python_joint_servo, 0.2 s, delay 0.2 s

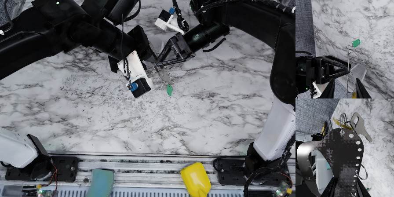R joints 22 107 82 -63 -60 -21, 269 -37 171, -29 81 -51, 55 -29 -78, 32. L joints -48 84 80 -52 15 111, 216 -1 238, 18 -58 -79, -21 76 -61, 34. Camera -136 -7 707, 47 1 -88, 2 -100 -1
right.servo_j([0.388, 1.859, 1.433, -1.095, -1.044, -0.366])
right.gripper.move(0.032)
left.servo_j([-0.831, 1.460, 1.398, -0.903, 0.267, 1.945])
left.gripper.move(0.034)

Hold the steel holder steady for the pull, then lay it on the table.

right.gripper.move(0.000)
left.servo_j([-0.875, 1.502, 1.285, -0.791, 0.260, 1.887])
left.gripper.move(0.026)
